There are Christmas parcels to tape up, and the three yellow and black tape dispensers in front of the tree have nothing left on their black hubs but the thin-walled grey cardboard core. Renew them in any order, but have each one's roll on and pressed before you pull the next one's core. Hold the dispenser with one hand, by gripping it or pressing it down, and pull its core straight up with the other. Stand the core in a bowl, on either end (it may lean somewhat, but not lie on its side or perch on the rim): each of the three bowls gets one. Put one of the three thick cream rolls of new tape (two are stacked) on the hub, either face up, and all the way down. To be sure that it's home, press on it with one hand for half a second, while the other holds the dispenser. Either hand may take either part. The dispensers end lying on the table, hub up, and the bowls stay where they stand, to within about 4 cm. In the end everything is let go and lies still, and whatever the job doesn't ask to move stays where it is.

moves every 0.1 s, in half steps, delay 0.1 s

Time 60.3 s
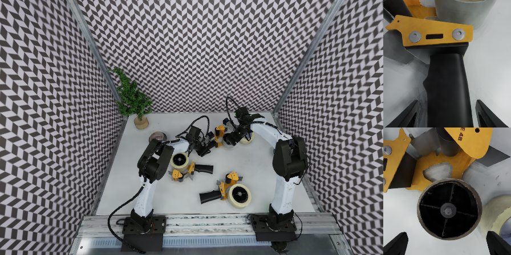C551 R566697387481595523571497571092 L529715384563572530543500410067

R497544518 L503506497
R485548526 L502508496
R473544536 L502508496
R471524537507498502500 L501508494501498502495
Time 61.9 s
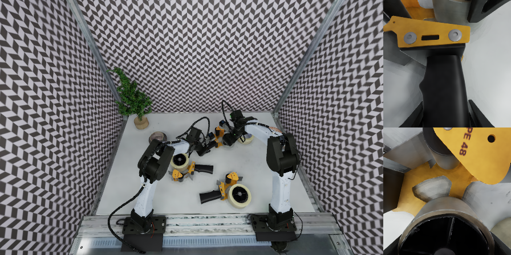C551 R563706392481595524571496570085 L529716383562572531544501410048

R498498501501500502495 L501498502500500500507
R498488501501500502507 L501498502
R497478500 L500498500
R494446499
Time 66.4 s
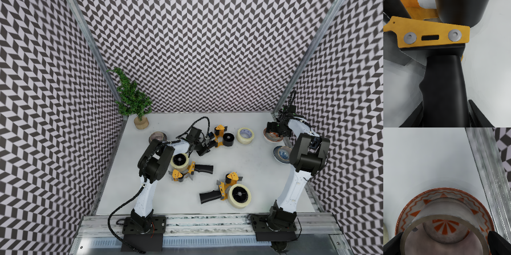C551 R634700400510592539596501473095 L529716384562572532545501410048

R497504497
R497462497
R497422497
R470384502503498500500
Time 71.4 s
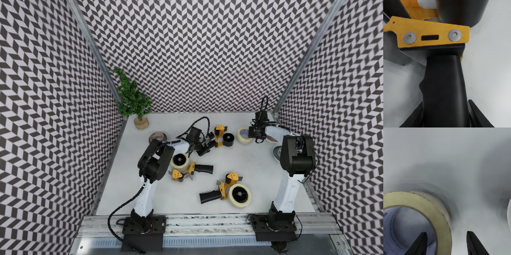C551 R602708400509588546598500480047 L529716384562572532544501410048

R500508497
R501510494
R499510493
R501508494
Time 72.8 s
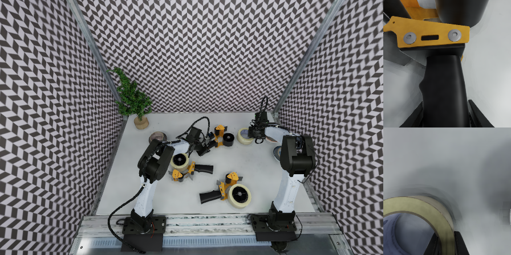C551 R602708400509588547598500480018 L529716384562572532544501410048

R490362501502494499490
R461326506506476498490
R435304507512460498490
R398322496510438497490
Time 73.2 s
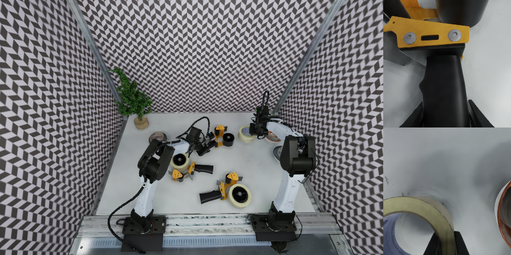C551 R601697400509591541599498484018 L529716384562572532544501410048

R374352486505422496490
R361400477499412496490
R360432476496408495490
R380490480496416495490
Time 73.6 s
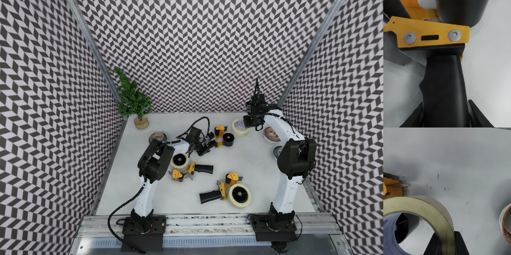C551 R582677399493590542597495525018 L529716384562572532544501410048

R399540488496426495490
R437562493499450498490
R463558502501468502490
R480522514508484504490
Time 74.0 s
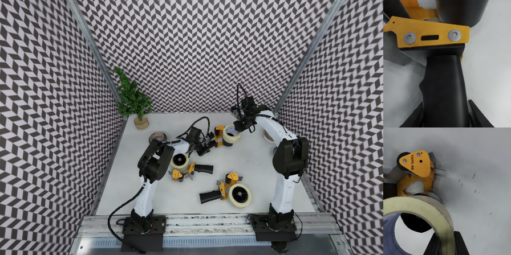C551 R572688395486594531585496552018 L529716384562572532544501410048

R482488525514490507490
R485478523514494507490
R486480517511494507490
R487480516508496506490
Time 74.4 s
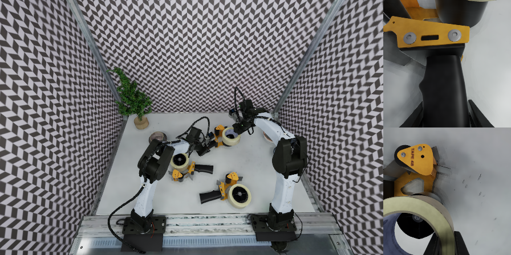C551 R572689396485593533584494554018 L529716384562572532545501410048

R487480513508496506490
R489480512508496506490
R491482510507498505490
R492484509505498503490
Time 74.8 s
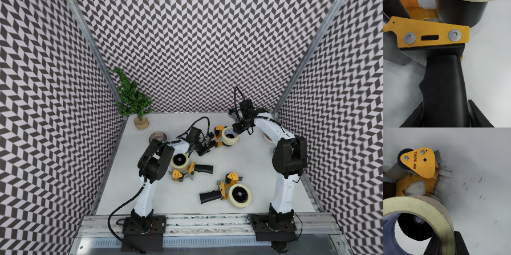C551 R571689397482592535583495555018 L529716384562572532545501410048

R496484508
R498486507
R500492503
hold
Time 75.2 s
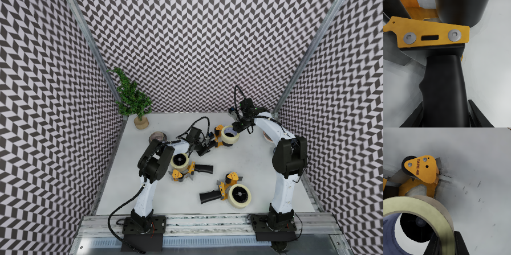C551 R570687398481591536583495555018 L529716384562572532545501410048

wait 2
R498506501
R497510503
R495512504
R497518503
R498524504
R498530501
R500538500
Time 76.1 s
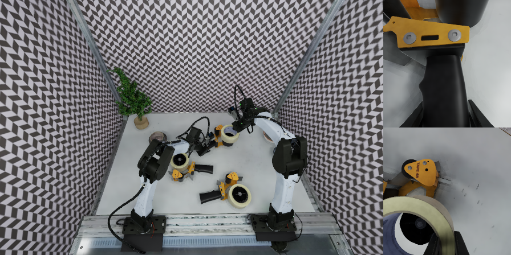C551 R570686399481591538583494555018 L529716384562572532545501410048

R502544496494500499490
R502544496494500499490
R503546497
R504546499
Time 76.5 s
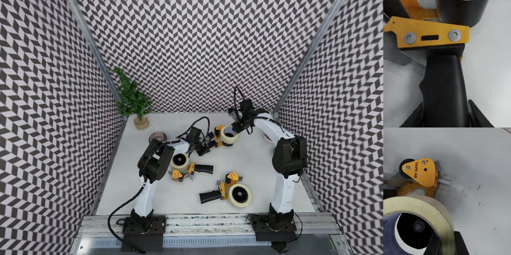C551 R570689399481590538583494555018 L529716384562572532545501410048

R504546499
R504546499
R505546496
R506546498
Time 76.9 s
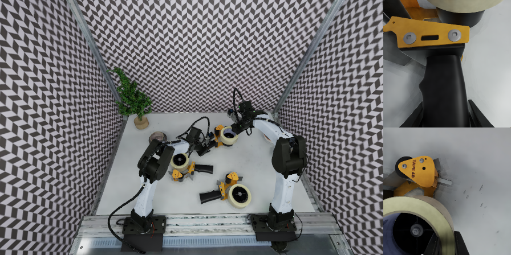C551 R570692400481590538583494556018 L529716384562572532545501410048

R505546496494502499490
R503542497
R505536496
R505530496
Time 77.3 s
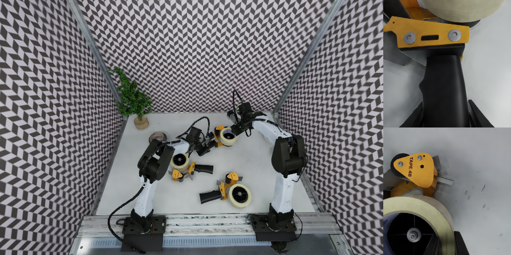C551 R570695400480590538583494556018 L529716384562572532544501410048

R505528493
R505528493494502499490
R505528493494502499490
R505524493494502499490
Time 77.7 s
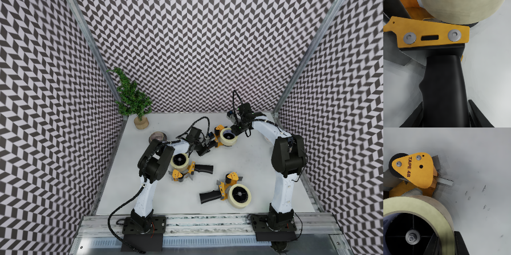C551 R570696400481591537583495556018 L529716384562572532544501410048

R505516496
R504506499
hold
hold
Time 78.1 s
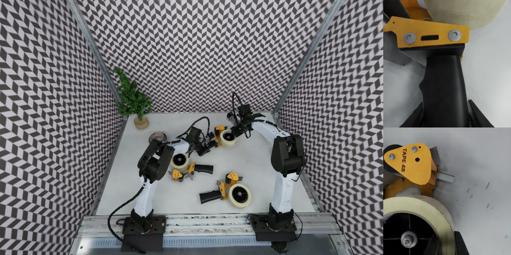C551 R570698399481591536583495556018 L529716384562572532544501410048

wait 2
R499498498500500500514
R499496498500500500513
R490480491493500498540
R481466480488498495540
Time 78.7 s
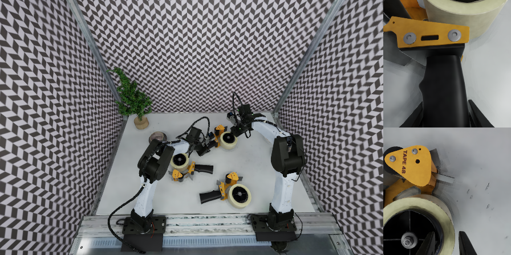C551 R570698399480591536583496555043 L529716384562572532544501410048

R465470464475500489540
R451492444462500485529
R456522432456500482517
R474536428455502480505
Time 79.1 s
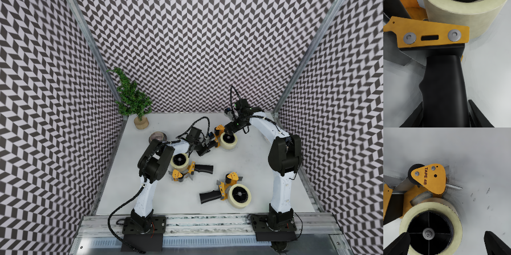C551 R563690399480593532583498556089 L529716384562572532544501410048

R506554445465504483500
R523562468477506485500
R526564478483504486500
R523566478484502487500
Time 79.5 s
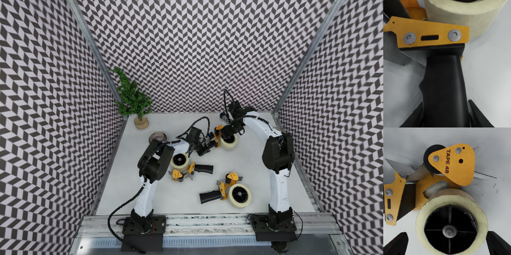C551 R560695394484597519583503556091 L529716384562572532544501410048

R520556481486502486500
R520550478487500487500
R520546478487500487500
R519548473484500487500
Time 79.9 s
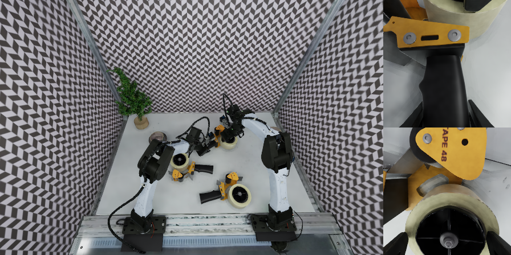C551 R561700392486598515583503555091 L529716384562572532544501410048

R520556471481500487500
R523564465478500487500
R525572461476500484500
R525582455473500483500
R526588453470500483500
R527594449467500483500
R527594449467500483500
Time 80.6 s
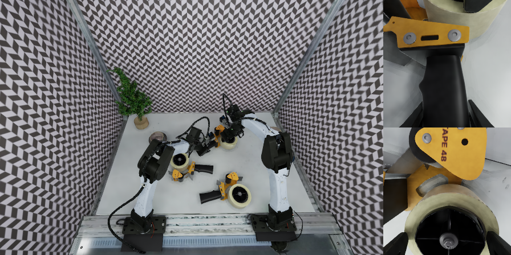C551 R561701392487598516583502555091 L529716384562572532544501410048

R527594449467500483500
R527592449467500483500
R527592449467500483500
R527592449469500484500
R527592449467500486500
R527592449467500486500
R526592450466500484500
R526592450466500484500
R527592451467500486500
R527592451469500484500
R527592451467500486500
R524560460473500486500 L500500500500500500526
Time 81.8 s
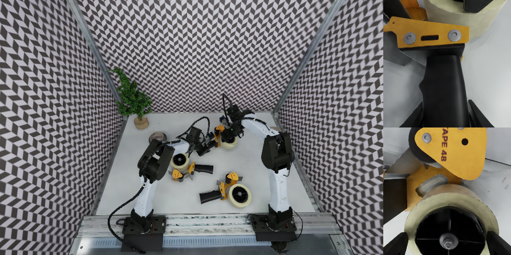C551 R561701392487598516583502556091 L529716384562572532544501410048

R522526466477500488500 L500500500500500500526
R516480479485500492500 L500500503501498502517
R513436487492500494500 L494500508
R523408478499500496500 L478460505
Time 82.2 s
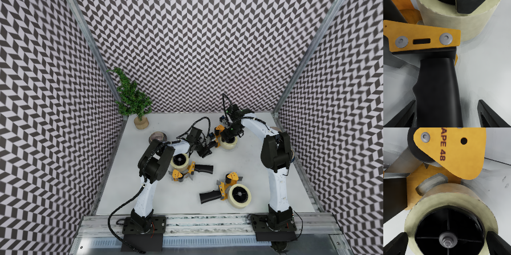C551 R561699392487598514583503555091 L530715383564571530543500410072

R533398465503500497500 L466416503501494502500
R553422430 L446390488503494503500
R566428411496498495500 L431380477504496502500
R559444417496496495500 L414412457
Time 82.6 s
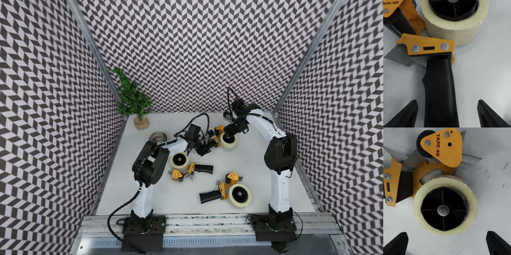C551 R567686387487598516585502553091 L525700381564570532544502410072

R543460436498494494500 L405456436495498504500
R522480458496492495500 L419492440491500505500
R513492469496492495500 L439502455491500505500
R508494478496494495500 L466502478
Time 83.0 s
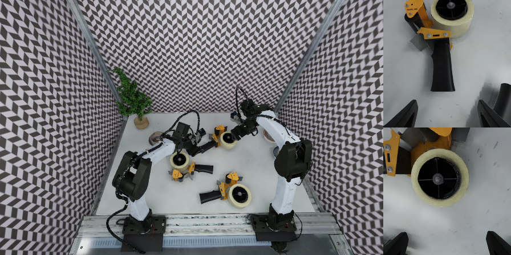C551 R572682382487598517585502552091 L514693373563571533544502410072

R506490479496494495500 L482504491
R506486482499494496500 L490504498
R506486482499494496500 L493504501
R506486485499496496500 L491504502
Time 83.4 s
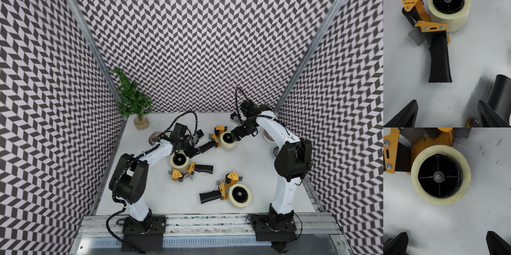C551 R572683381488598516585502553091 L512693370563572531544501410072

R505490488 L493504504
R505498491 L493504504
R505502496 L496502501
R503502500
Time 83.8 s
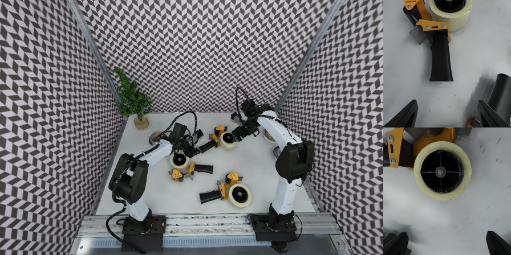C551 R573681380488598515584502555091 L511693371562572531544501410072

hold
hold
hold
hold
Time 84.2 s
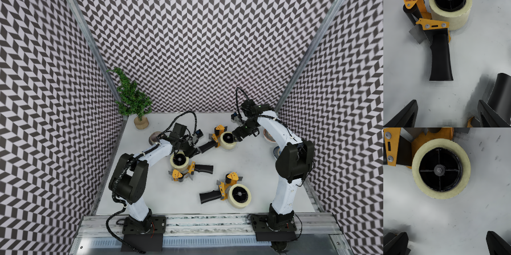C551 R574681379489598515584501555091 L511693371562572531544500410072

hold
hold
hold
hold
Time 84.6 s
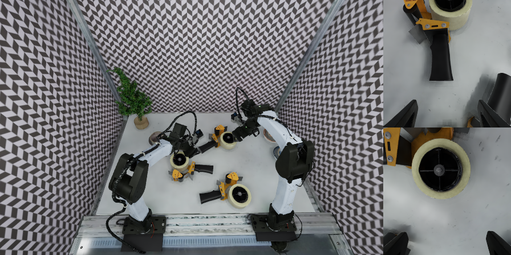C551 R574681379489598515584501555091 L511693371562572531544500410072

hold
hold
hold
hold
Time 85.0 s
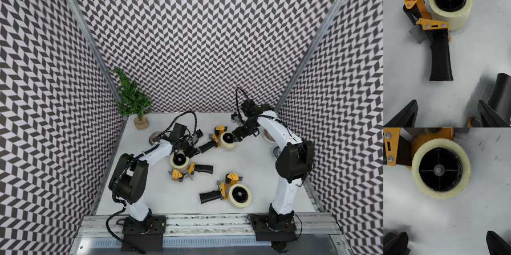C551 R574681379489598515584501555091 L511693371562572531544500410072

hold
hold
hold
hold
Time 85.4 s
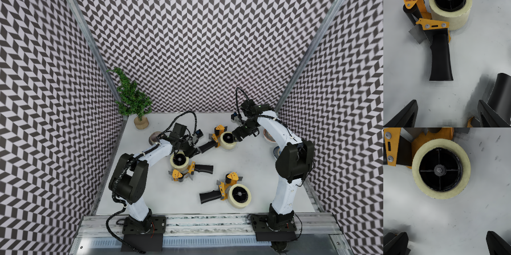C551 R573681379489598515584501555091 L511693371562572531544500410072

done
